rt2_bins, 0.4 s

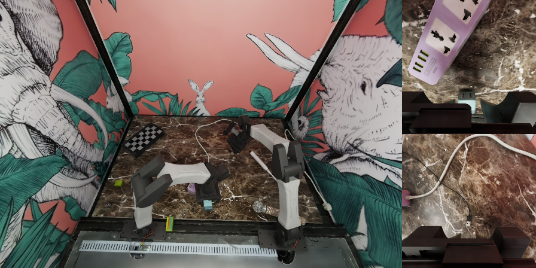R 442 -138 44, 19 35 -92, 86 -51 -2, 38. L 128 21 22, 0 -1 -100, 20 -98 1, 63. Camera -134 48 852, 65 4 -76, 7 -100 1

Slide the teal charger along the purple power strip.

0 128 127 128 128 128 128 127 129 127 128 127 127 128 33
